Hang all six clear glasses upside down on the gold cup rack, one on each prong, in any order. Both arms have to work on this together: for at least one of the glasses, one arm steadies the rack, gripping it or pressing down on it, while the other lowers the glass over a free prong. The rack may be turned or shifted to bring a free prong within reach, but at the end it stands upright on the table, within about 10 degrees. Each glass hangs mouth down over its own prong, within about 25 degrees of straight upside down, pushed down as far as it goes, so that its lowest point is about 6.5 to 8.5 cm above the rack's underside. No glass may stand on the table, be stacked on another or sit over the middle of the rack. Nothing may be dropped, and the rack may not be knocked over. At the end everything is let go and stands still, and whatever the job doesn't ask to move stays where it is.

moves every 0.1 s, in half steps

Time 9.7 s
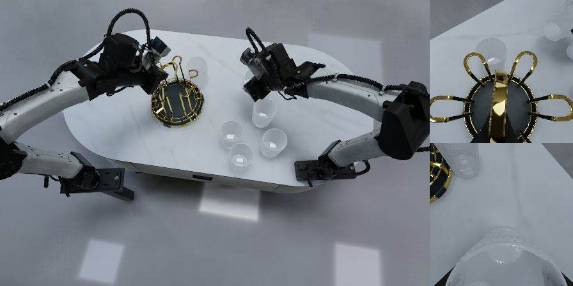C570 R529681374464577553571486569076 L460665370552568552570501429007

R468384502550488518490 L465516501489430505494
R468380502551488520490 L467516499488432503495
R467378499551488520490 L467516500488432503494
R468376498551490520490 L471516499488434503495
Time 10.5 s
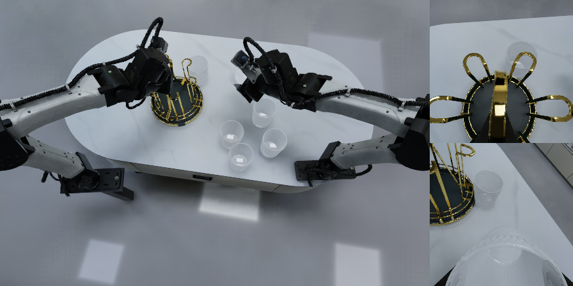C570 R519665368450557565561469573076 L460665371518568571597500476007

R473360491552490525490 L471516491488436503495
R472356489552492525490 L471516491488436503495
R474354488553492527490 L470520489488438503494
R476352486551492528490 L472522489488440503494
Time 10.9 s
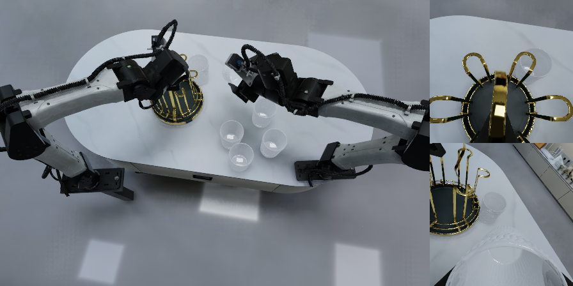C570 R514657365444546569556460573076 L461665372498568574600499503007

R477348485551492530490 L469526485488448503494
R479344483552492532490 L473528482486454504494
R479340483552492534490 L474528480486468504494
R491356490544496532490 L478528481485478504494
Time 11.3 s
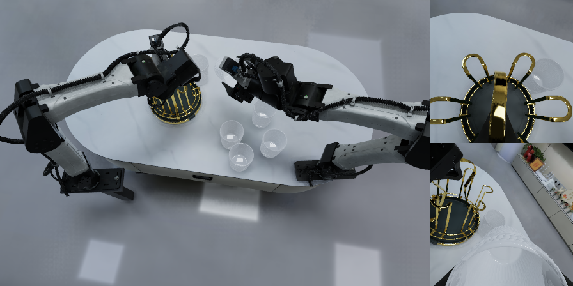C570 R509649361437535570551451571076 L459665372485566573598498522007

R493352489542496534490 L480528478484488502494
R494348485544496534490 L484526479483492505540
R496356486540496533490 L487526481483494505540
R493348481541494537490 L487522483485496504529
